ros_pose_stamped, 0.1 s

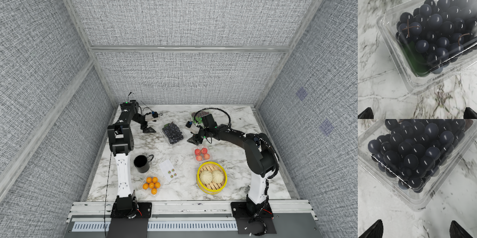R 395 -12 82, 26 64 -72, 93 -37 0, 70. L 480 227 84, 5 -69 -72, -100 -5 -2, 91. Camera -114 69 889, 63 -1 -77, -1 -100 0
right_pose: {position: {x: 0.3953, y: -0.0120, z: 0.0823}, orientation: {x: -0.769, y: -0.519, z: -0.309, w: 0.211}}
right_gripper: {position: 0.0699}
left_pose: {position: {x: 0.4802, y: 0.2273, z: 0.0842}, orientation: {x: 0.670, y: -0.640, z: 0.278, w: 0.252}}
left_gripper: {position: 0.0910}

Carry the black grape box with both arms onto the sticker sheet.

right_pose: {position: {x: 0.3926, y: -0.0080, z: 0.0811}, orientation: {x: -0.766, y: -0.525, z: -0.302, w: 0.217}}
right_gripper: {position: 0.0694}
left_pose: {position: {x: 0.4755, y: 0.2236, z: 0.0830}, orientation: {x: 0.668, y: -0.638, z: 0.273, w: 0.267}}
